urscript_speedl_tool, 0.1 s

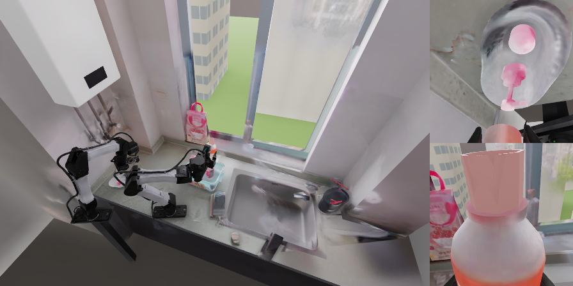R -27 819 776, 35 4 94, 93 10 -35, 58. L -624 1036 810, -37 93 -4, 58 19 -79, 32. Camera 1165, 0 70 72, 100 0 0

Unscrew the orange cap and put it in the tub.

speedl(in_tool([0.000, 0.000, 0.000, 0.00, 0.00, 0.00]), a=5) # right
rq_move(204) # right
speedl(in_tool([0.000, 0.000, 0.000, 0.00, 0.00, 0.00]), a=5) # left
rq_move(255) # left
